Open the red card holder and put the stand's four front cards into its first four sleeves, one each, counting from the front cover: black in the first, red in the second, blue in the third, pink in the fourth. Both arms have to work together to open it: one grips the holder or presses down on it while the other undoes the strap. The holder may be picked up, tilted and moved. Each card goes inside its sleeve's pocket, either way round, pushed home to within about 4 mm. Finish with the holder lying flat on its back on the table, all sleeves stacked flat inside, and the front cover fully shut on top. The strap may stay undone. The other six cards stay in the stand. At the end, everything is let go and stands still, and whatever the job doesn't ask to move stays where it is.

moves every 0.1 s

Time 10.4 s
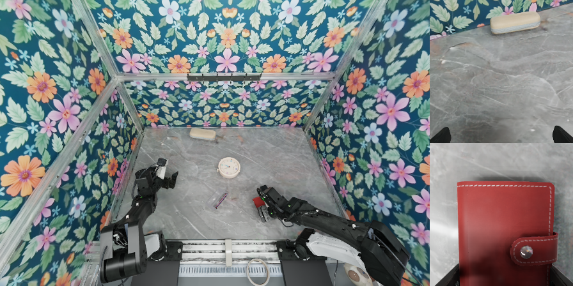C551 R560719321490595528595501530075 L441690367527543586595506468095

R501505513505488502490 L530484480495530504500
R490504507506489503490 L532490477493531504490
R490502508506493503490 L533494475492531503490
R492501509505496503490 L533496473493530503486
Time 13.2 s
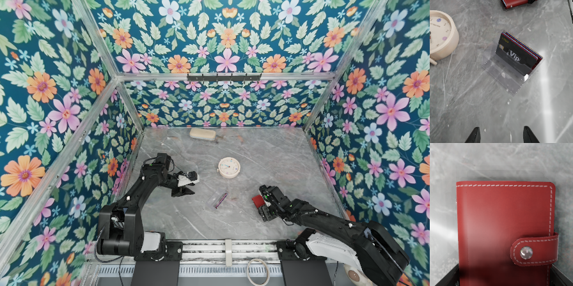C551 R559721323485594532592501540075 L477689338573568505509497400041

L504496495497501497500
L504497496498501497500
L503497498
L501498500
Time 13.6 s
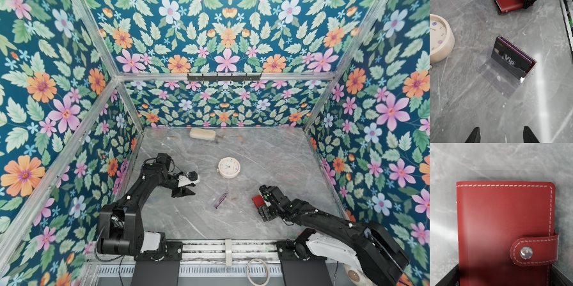C551 R559721323485594532592502540075 L478688336575566502508495400041

hold
hold
hold
hold
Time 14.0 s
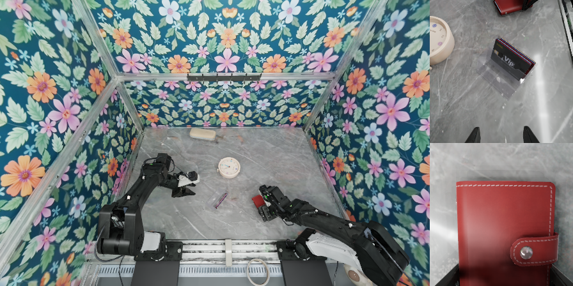C551 R559721323485594532592502540075 L478688336575566502507495400041

R500500501500500500514
hold
hold
R500500501500500500490
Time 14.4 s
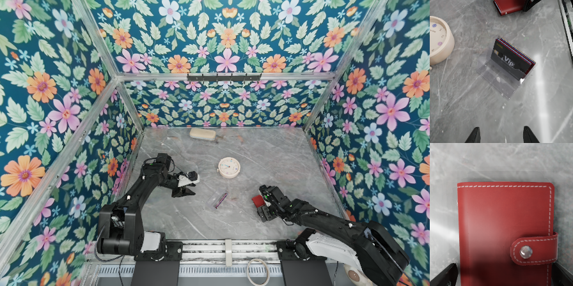C551 R559721323485594532592502540086 L478688336575566502507495400041

R500500501500500500490
R500500500500500500493
hold
hold
hold
